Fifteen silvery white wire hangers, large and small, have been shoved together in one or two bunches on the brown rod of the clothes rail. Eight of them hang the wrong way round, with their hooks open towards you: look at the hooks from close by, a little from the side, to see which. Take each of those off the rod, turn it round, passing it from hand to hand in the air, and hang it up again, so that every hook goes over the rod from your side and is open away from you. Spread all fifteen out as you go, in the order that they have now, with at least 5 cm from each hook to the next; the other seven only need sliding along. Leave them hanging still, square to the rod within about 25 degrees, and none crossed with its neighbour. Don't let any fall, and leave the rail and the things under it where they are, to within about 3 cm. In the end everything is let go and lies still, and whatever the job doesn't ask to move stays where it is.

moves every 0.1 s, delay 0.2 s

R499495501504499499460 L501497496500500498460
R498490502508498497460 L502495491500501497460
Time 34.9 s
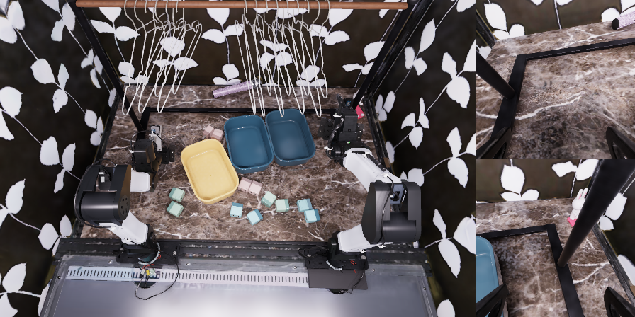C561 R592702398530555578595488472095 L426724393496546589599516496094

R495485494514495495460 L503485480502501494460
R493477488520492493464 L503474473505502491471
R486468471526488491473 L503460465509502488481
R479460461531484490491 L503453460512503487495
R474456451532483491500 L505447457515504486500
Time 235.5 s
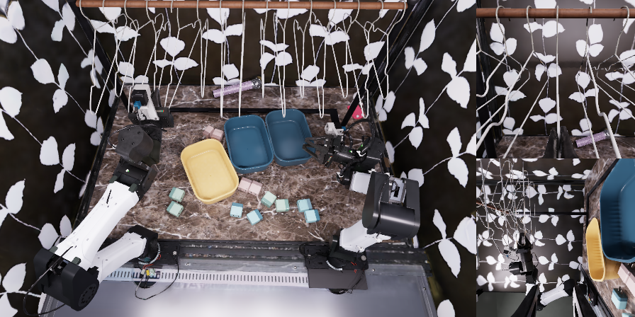C561 R555688370407498536498600499035 L445640380499483598600500501004

L503503500
L502503501
L501503501
L500503501
L500503501
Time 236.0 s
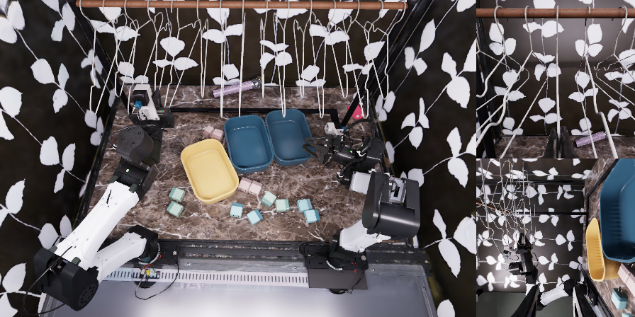C561 R555688370407498536498600499035 L446640380500483598600500500004

L500502501
L500502501
L500502501
L500502501
L500502501
hold
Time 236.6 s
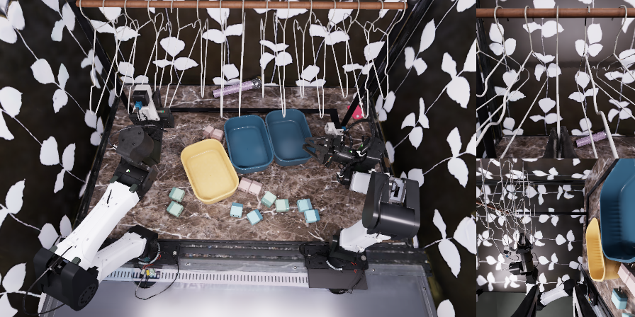C561 R555688370407498536498600499035 L446640380500482598600501500004

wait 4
L500502500500500501524
L499502500499500501524
L499503495499500501517
L498502490499499501500
L497503474
L497503460500499502500
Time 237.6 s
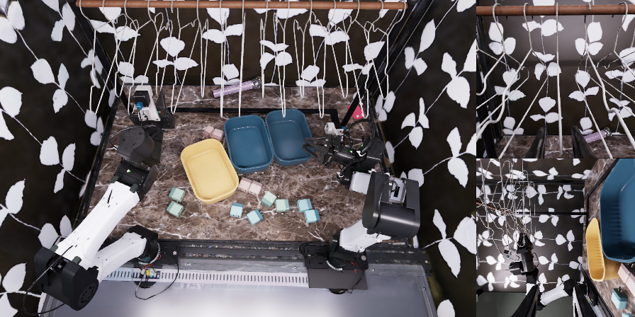C561 R555688370407498536498600499035 L446641380500483599600501500026

L497499447503501502500
L496497443505501501500
L502495450507505501500
L508493459508507501500
L514494477508509500500
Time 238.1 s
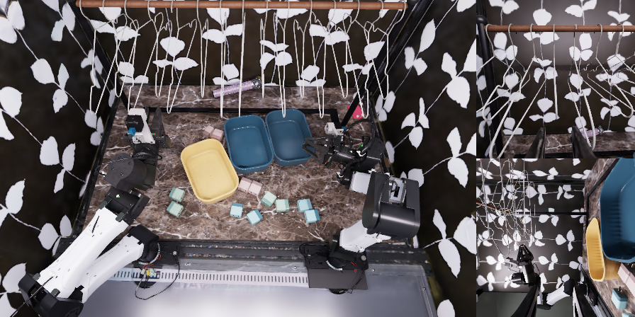C561 R555688370407498536498600499035 L446639362504476597600500496026

L518493488509511498500
L516494504508509497500
L517493514507509496500
L514496524503506498500
L511498528501503498500
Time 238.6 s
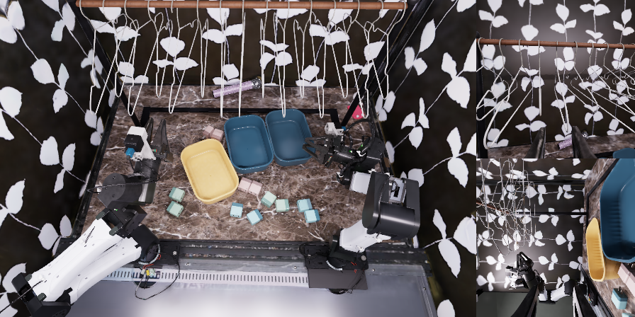C561 R555688370407498536498600499035 L451639355515467593599501485026

L508495527500502498500
L505488525501502497500
L501483518503501496500
L499480512504501496500
L500482504504502496500
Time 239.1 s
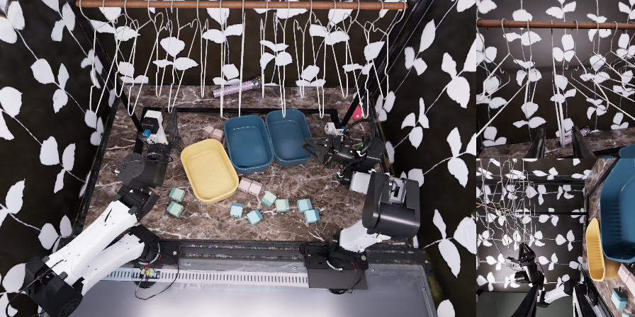C561 R555688370407498536498600499035 L455644369515474595599504486026

L498480498505502496500
L499480496505502496500
L498481496505501496500
L498482496504501496500
L498482496504501496500
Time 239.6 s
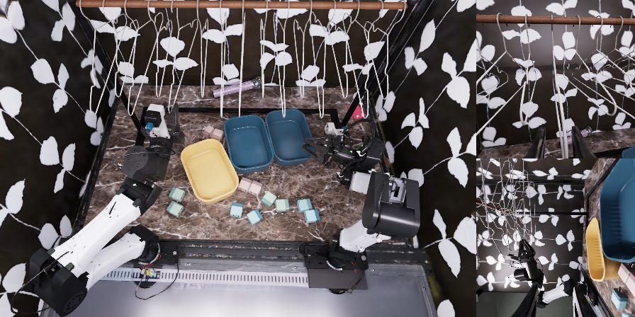C561 R555688370407498536498600499035 L456644372515475596599504486026

L498485496504501497500
L499491497502501498500
L499497498
hold
hold
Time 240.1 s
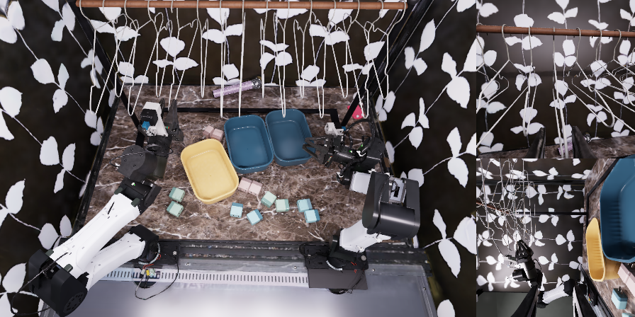C561 R555688370407498536498600499035 L455640371515471594599501485026

hold
L501502501
L501502501
L501502501
L500502501
L500502501
L500502501
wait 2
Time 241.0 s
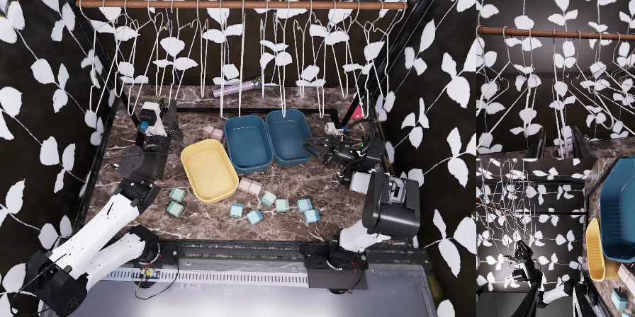C561 R555688370407498536498600499035 L455639371515470594599501485026

hold
hold
hold
L500499500501496500474
L500498499501492499474
L501498499502493500491
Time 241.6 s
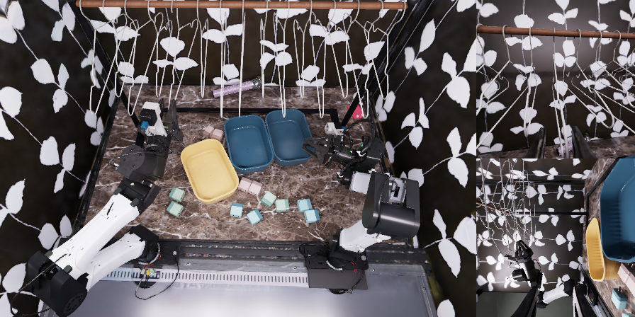C561 R555688370407498536498600499035 L455640371515471594599501485018

L502497498502496500500
L500493500503498500500
L501490501503499500500
L501485506
L500480511502498499498
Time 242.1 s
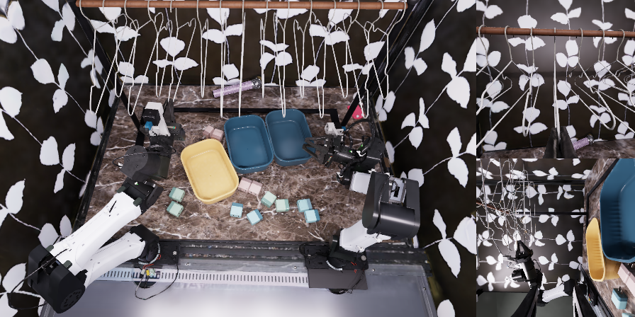C561 R555688370407498536498600499035 L456640371511471595599501489004

L501479516500499497498
L500482520498499496498
L500495519496500495498
L501505517495501494498
L502517511494503491498
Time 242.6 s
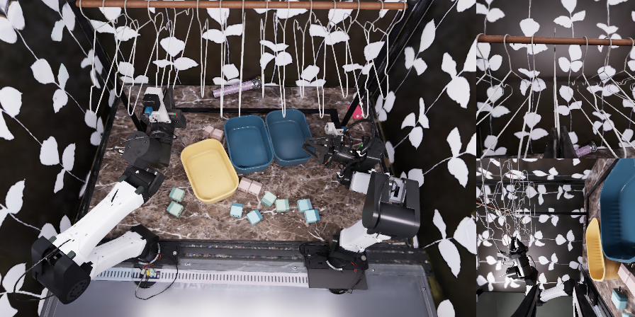C561 R555688370407498536498600499035 L456633377508471595600499492004

L503521507495505489498
L505532501495509483498
L508547497493513479498
L511559493492519472498
L512556488493523465498
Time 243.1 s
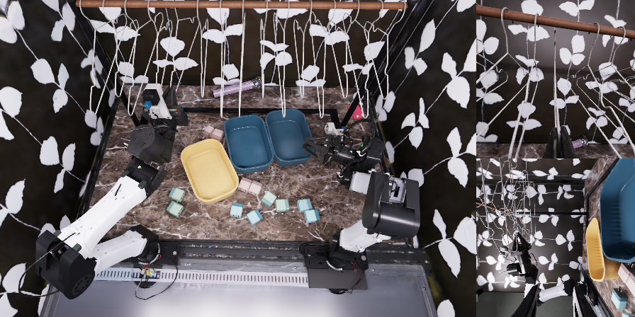C561 R555688370407498536498600499035 L457641381509479597599487488004

L512546485494526461498
L513538485493528459498
L512527486494528462498
L512520487494528466498
L512514488494529471498
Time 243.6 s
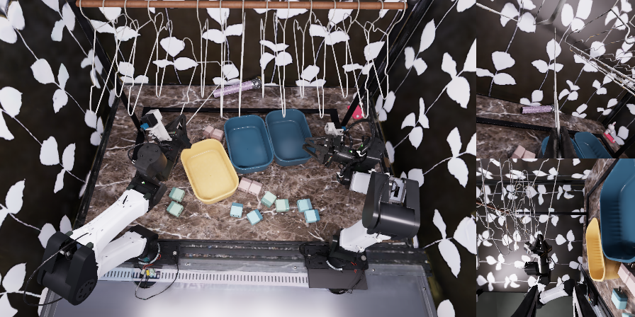C561 R555688370407498536498600499035 L459668379526493596582450473004

L512512490493529475498
L513510490492531477498
R500501499 L514509489490533478498
R503502501498500500500 L514511489485538477498
R506503502496500500500 L513513489481542477498
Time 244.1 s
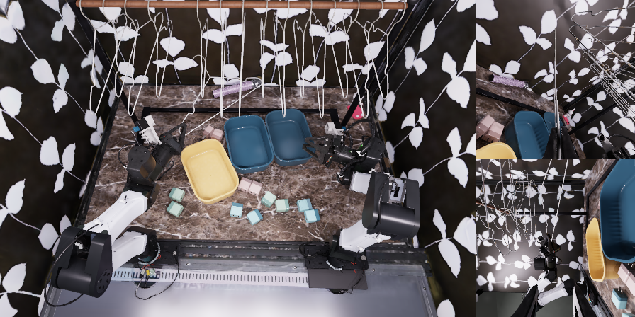C561 R555688370407498536498600499035 L458678379549495587552422466004

R512503508495502501500 L510512495476544477498
R518500514495503500500 L509507500474546478498
R514497518497504500500 L508503504474543481498
R509497520497504499500 L506505506474540485498
R494499518498502499500 L506505505479532489498
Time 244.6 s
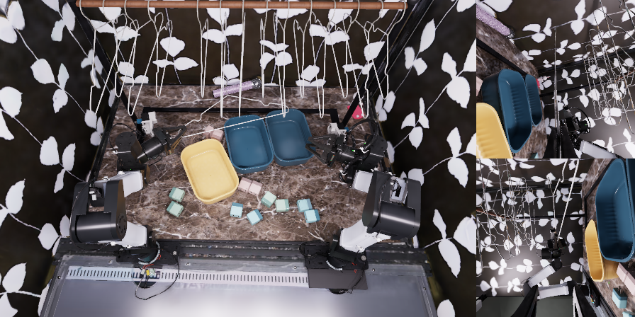C561 R558689372408499539497600495035 L457687384580501560512402485004

R484500518 L505506506482526492498
R475501517499500499500 L504507503487517495498
R472501516 L503505502493511498498
R473499517501501499500 L502502500497506499498
R474499517501501499500 L501503500499503500498
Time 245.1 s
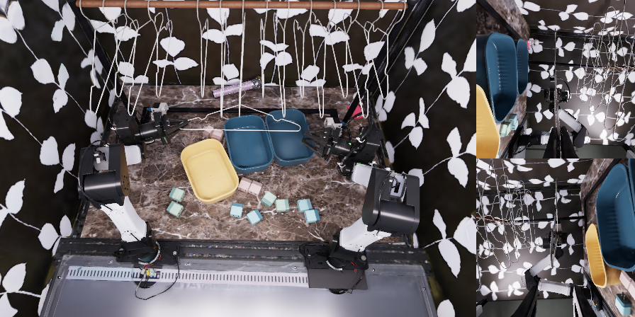C561 R554688377407501538498600492035 L458689390595500530498400508004

R479497514501501499500 L501506500
R485496511502500499500 L501506500
R492496508 L500506501
R497497507 L500505501
R499498506 L500505501
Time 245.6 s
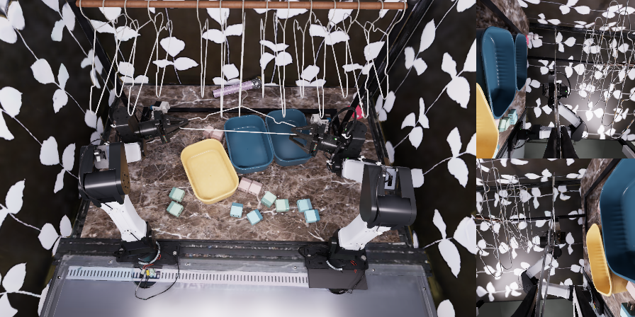C561 R544689380406502535499600492035 L458688390597500526498400509004

R499498505 L500503500
R499498505
R499498505
R499498504
R500499503
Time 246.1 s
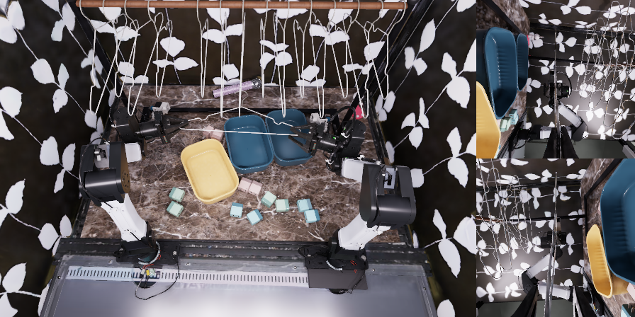C561 R544689381406502535499600492035 L458689390597500526498400509004

hold
hold
hold
hold
hold
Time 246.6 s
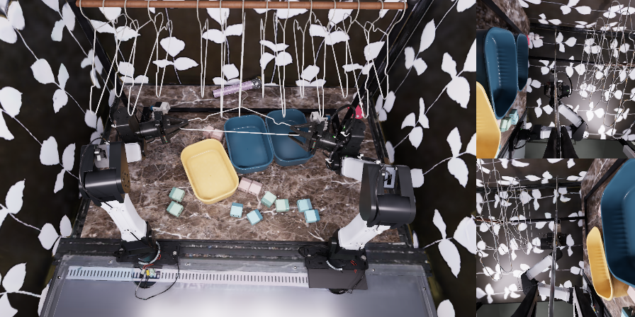C561 R544688382407502536500600493035 L458689390597500526498400509004

R500500500500500500464
R500500500500500500464
R500500500500500500486
hold
hold
hold
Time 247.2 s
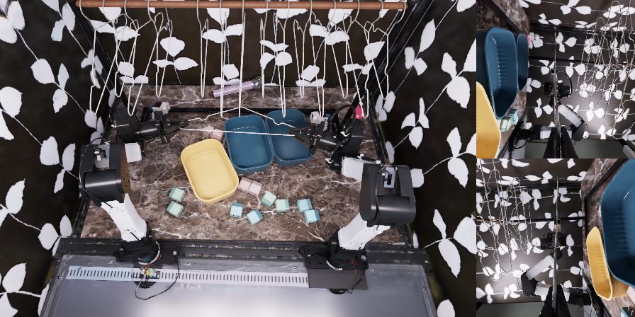C561 R544688382407502536500600493003 L458689390597500526498400509004

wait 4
L501500500500500500534
L501500500500500500534
L497500499500499500522
R500500501502501500498 L493500498500497500500
R499500502507504497498 L484500496500494500500
R498500504513506495498 L475497494501491500500
R491500503525511488498 L473493493503490501500
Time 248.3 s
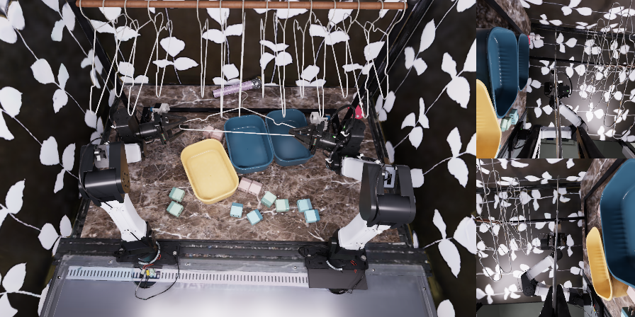C561 R544689382407502536500600493003 L457691390596501527498401511036

R486500501534516483498 L474488492505491501500
R473497494545520474498 L482487494505493502500
R465493491553523468498 L488490496504495501500
R458489488555523465498 L495491497503498501500
R458490488553524464498 L498493498503499501500
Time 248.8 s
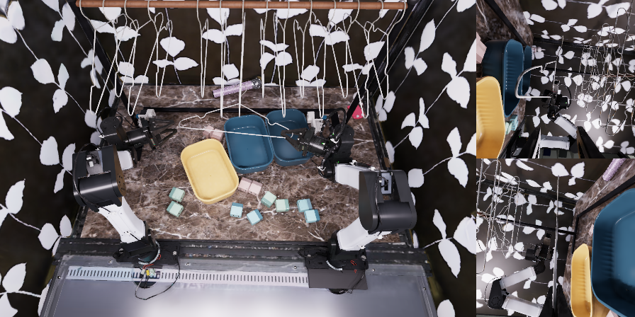C561 R536691381413506549519596522003 L447692388592501538496401512036

R463490490547523467498 L499492499503499501500
R469488492541523470498 L499492499503499501500
R476485495536522474498 L499492499503499501500
R480482496532521477498 L499492499503499501500
R481477498529521480498 L500493499
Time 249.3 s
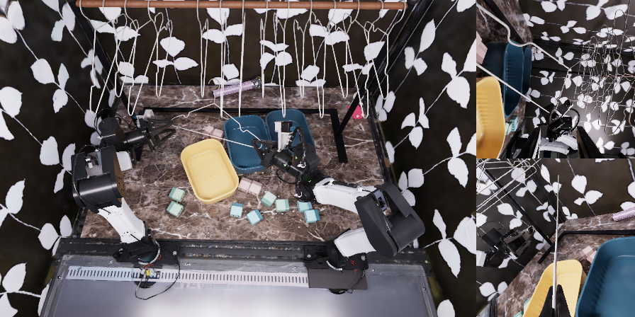C561 R511689371423508564556555561003 L446691387592501539496401511036

R480473499527521481498 L500496500
R480471500524522483498
R482470500522524484498
R482466499521527486498
R481462497520529488498
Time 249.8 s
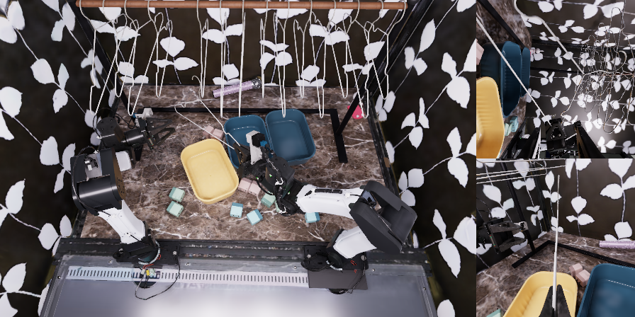C561 R497684365436504577577517562003 L446689387592500540497400509036

R480455494518530491498
R480448493517530495498
R482445494515529499498
R483446495514527501498
R486450497511525501498
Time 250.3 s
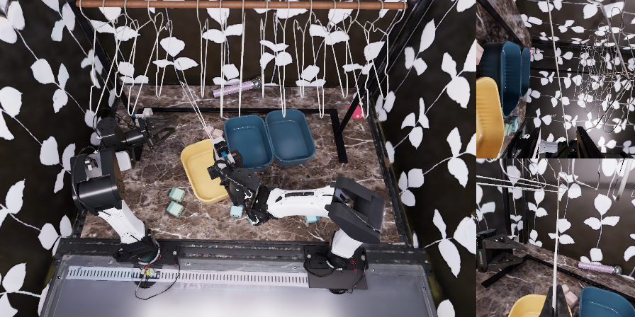C561 R481671360459493591591490541003 L446689387592500540497400509036

R486452497510523501498
R486453497509520503498
R484455497508518504498
R485462497506514504498
R487468498505510504498
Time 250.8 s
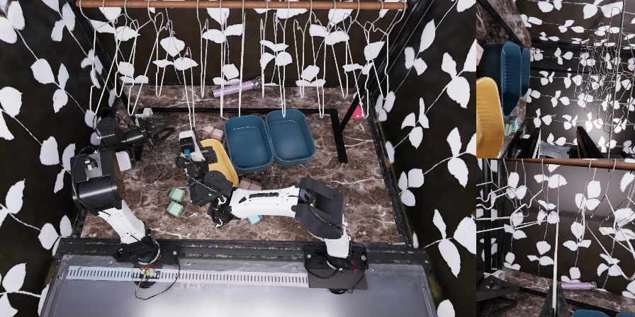C561 R469653359485478596598488513003 L446689387592500540497400509036

R490475499505507503498
R491479500504505502498
R490483500504504502498
R489485500504503501498
R490489499503502501498
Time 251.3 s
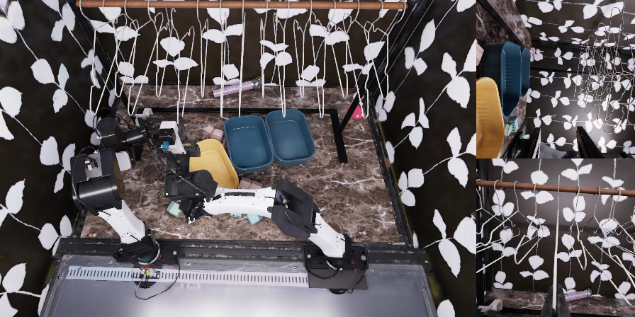C561 R463641359499472596600495500003 L446689387592500540497400509036

R491493499503500500498
R494496499
R495498499
R495499499
R495499499
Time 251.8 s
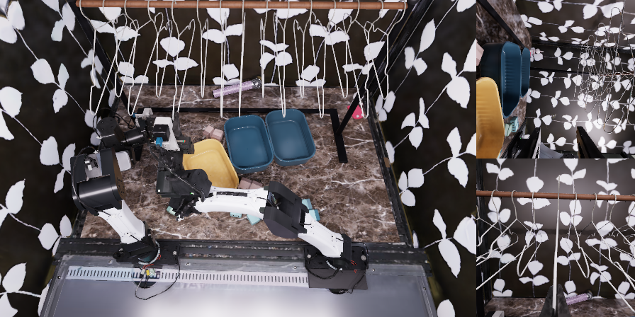C561 R461638359503471596600499496003 L446689387592500540497400509036

R495499499
R495499499
R495499499
R495499499
R495499499
R496498499
R497498499
R498497499
R499498499
hold
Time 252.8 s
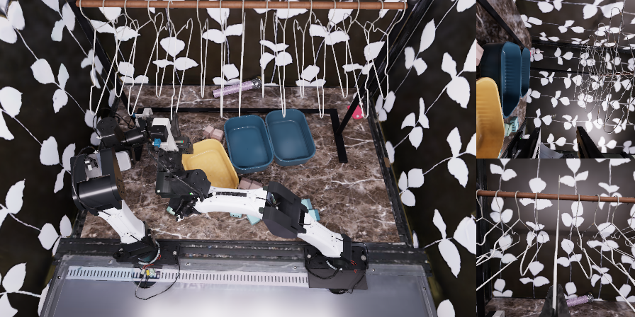C561 R460638359502469595600497497003 L446689387592500540497400509036

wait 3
R499501504
R498500508501499500498
R498499513
R500497516
R502497520501499502498
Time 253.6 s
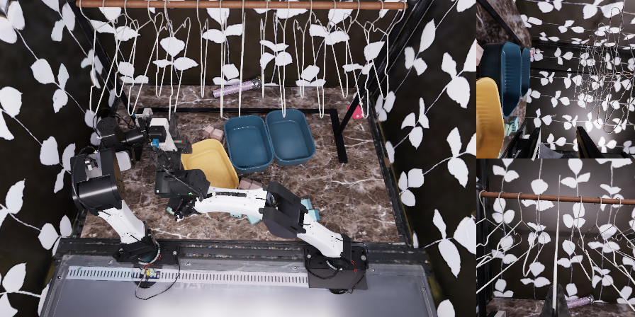C561 R459638359500468595600496499003 L446689387592500540497400509036

R505497522502499504498
R506499522502499504498
R506501521502498505498
R506506519502499504498
R506510518501499503498
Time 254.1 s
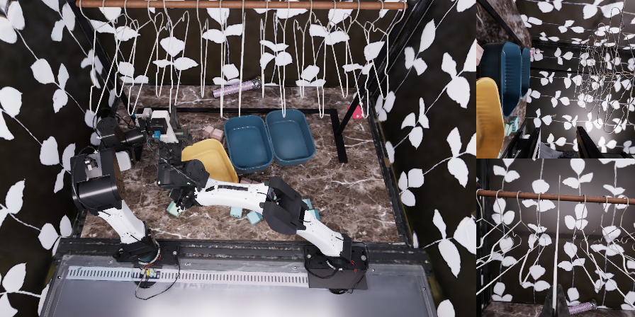C561 R459638366499467594600496499003 L446689387592500540497400509036

R506511514
R506513512
R506511508
R506509505
R507507504500501503498
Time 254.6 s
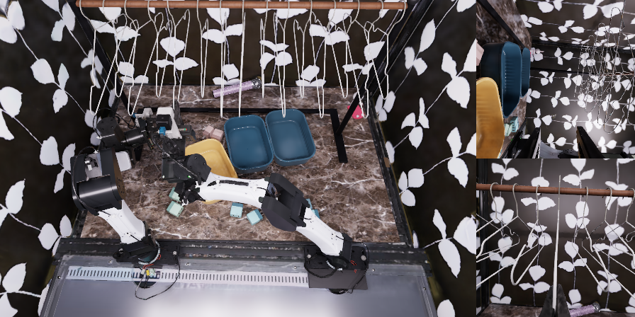C561 R459642371498466594600496500003 L446689387592500540497400509036

R507506503500501504498
R507507504500501503498
R506510504
R505510504
R505507504
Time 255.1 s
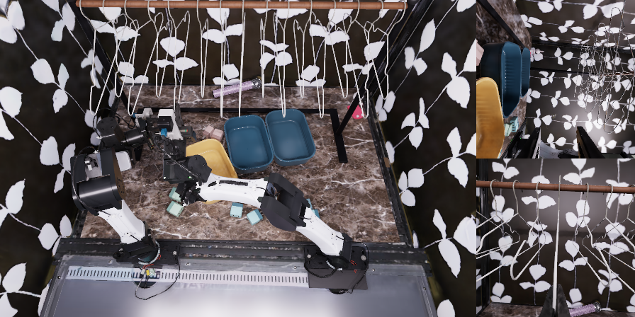C561 R459644371498465594600496501003 L446689387592500540497400509036

R505505504
R506505504
R506505504
R506505504
R505504504
R504501503
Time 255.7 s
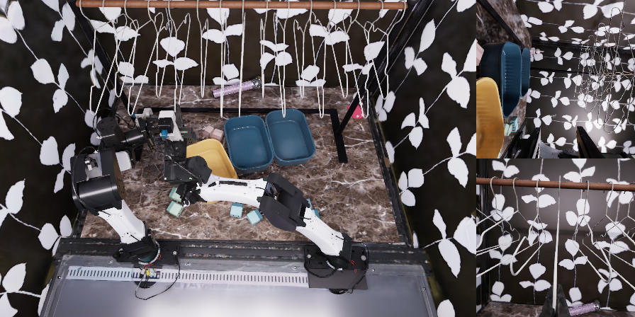C561 R460645371498466594600496501003 L446689387592500540497400509036

R503500501
hold
hold
hold
hold
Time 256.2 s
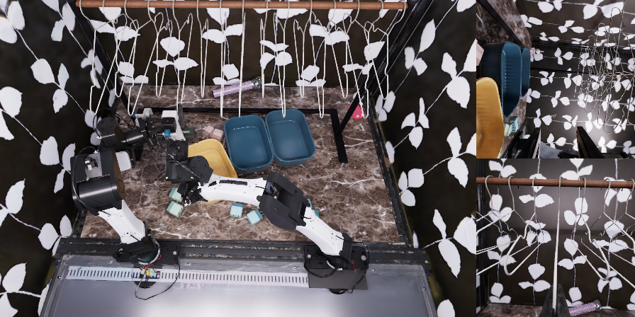C561 R461646372499465594600498500003 L446689387592500540497400509036

hold
R501500500499500500524
R501500500499501500524
R502500496499501500517
R503499492
R504499481498500500500
R504499470497499500500
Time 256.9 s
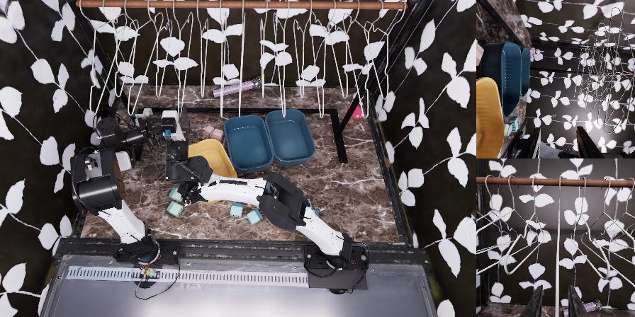C561 R461646372499465594600499500026 L446689387592500540497400509036

R504495463497498500500
R507484462498497502500
R512478472499498503500
R513478482499500503500
R512482491
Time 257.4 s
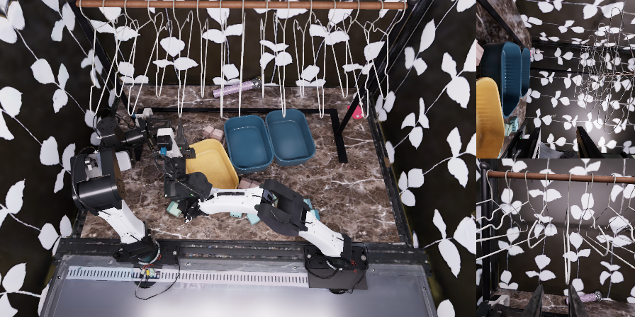C561 R458651361494468595600495505026 L446689387592500540497400509036

R510486496
R508488497
R507488496
R507488496
R507488496
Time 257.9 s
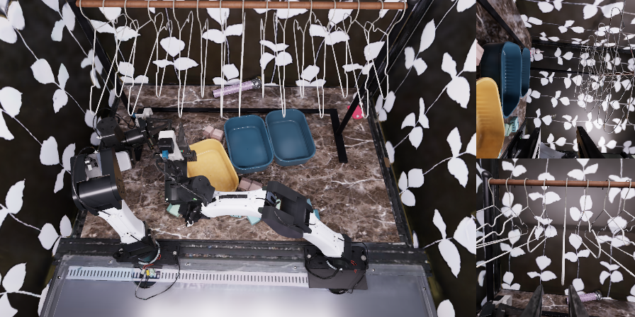C561 R459649359494468595600497505026 L446689387592500540497400509036

R507488497
R506490498
R503495499
hold
R497504500
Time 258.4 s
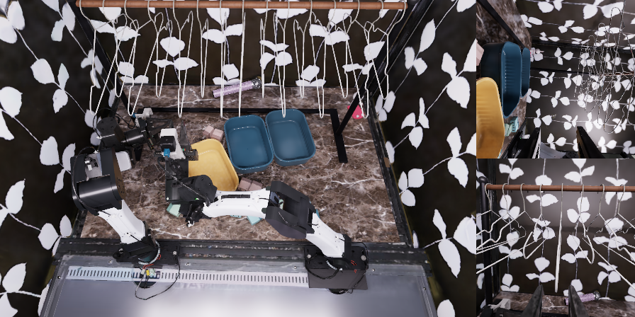C561 R461645358495468595600498504026 L446689387592500540497400509036

R497504500
R497504500
R497504501
R498504501
R498504501
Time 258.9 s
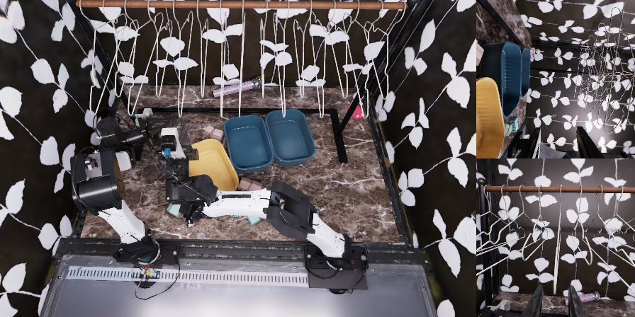C561 R462645358496469595600498504026 L446689387592500540497400509036

R498504501
R498503501
R498503501
R498503500
R498503501
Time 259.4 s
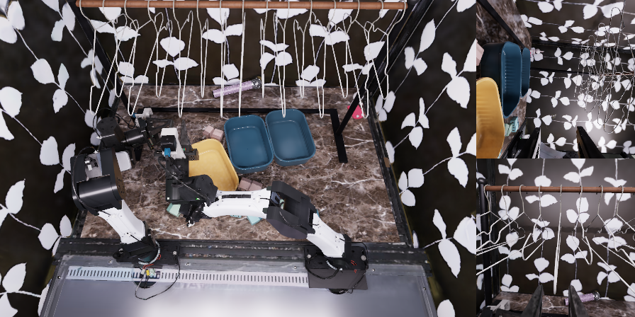C561 R461645358495469595600498504026 L446689387592500540497400509036

R498503501
R498503500
R498503500
R499502500
